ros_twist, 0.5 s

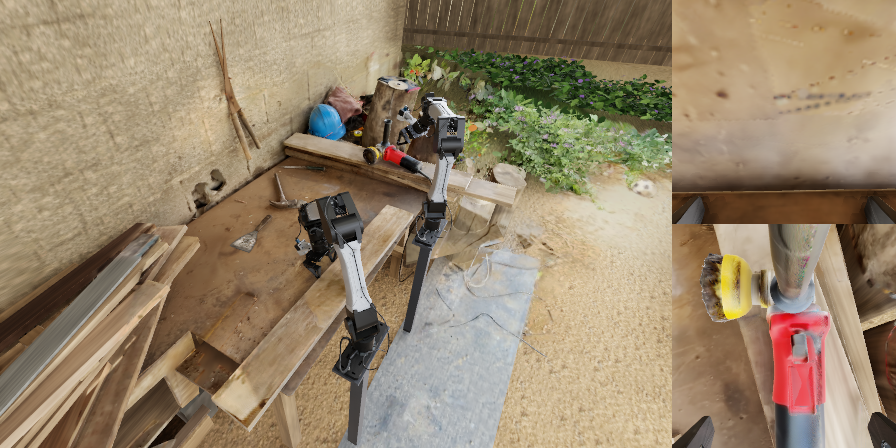R 259 -596 250, 59 -14 -79, -25 -97 -1, 95. L 263 101 26, -21 0 -98, -5 -100 1, 95. Camera -208 813 929, 40 -66 -63, -86 -51 0

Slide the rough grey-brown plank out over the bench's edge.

right_twist: {linear: {x: 0.001, y: 0.000, z: 0.000}, angular: {x: 0.00, y: -0.01, z: 0.00}}
right_gripper: {position: 0.095}
left_twist: {linear: {x: -0.076, y: -0.040, z: 0.002}, angular: {x: 0.00, y: 0.07, z: -0.01}}
left_gripper: {position: 0.095}
